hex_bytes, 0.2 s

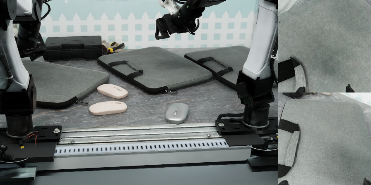R 98 332 1251, -37 62 69, 85 -8 53, 79. L -363 388 1142, -33 75 57, 84 -3 54, 45. Camera 502, 0 40 91, 100 0 0

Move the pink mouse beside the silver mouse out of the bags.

8F96778598CF6DD78526F7557507F78A867475783B
